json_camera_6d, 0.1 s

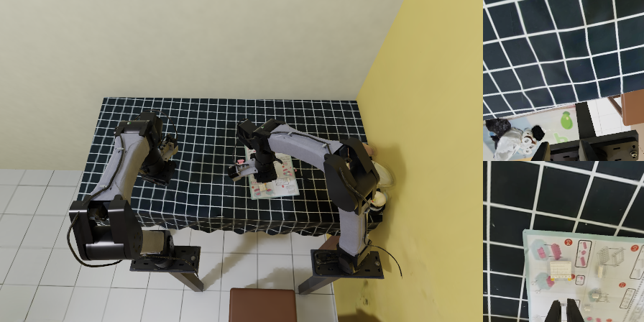R 69 60 915, 0 53 85, -19 -83 53, 6. L -244 64 834, 1 53 85, 96 24 -16, 26. Camera 879, -1 -52 -85
{"right": {"position": [0.069, 0.060, 0.915], "rotation": [-0.982, 0.159, -0.100, -0.188, -0.830, 0.525], "gripper": 0.006}, "left": {"position": [-0.244, 0.064, 0.834], "rotation": [0.284, -0.813, 0.508, 0.959, 0.236, -0.159], "gripper": 0.026}}

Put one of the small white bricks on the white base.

{"right": {"position": [0.074, 0.057, 0.907], "rotation": [-0.982, 0.168, -0.085, -0.188, -0.834, 0.519], "gripper": 0.004}, "left": {"position": [-0.244, 0.064, 0.834], "rotation": [0.285, -0.813, 0.508, 0.959, 0.235, -0.161], "gripper": 0.026}}
